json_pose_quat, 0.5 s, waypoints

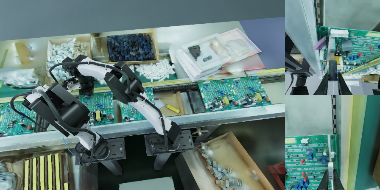R 309 219 264, 0 9 -100, 100 -5 0, 6. L 164 237 309, 10 -52 -85, 99 16 2, 15. Camera -202 3 1106, 49 -7 -87, -12 -99 1
{"right": {"position": [0.309, 0.219, 0.264], "rotation": [0.032, -0.723, -0.689, -0.031], "gripper": 0.006}, "left": {"position": [0.164, 0.237, 0.309], "rotation": [0.214, 0.624, 0.732, -0.170], "gripper": 0.015}}

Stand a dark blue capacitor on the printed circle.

{"right": {"position": [0.311, 0.220, 0.271], "rotation": [0.033, -0.723, -0.689, -0.039], "gripper": 0.000}, "left": {"position": [0.164, 0.237, 0.296], "rotation": [0.213, 0.625, 0.731, -0.171], "gripper": 0.000}}
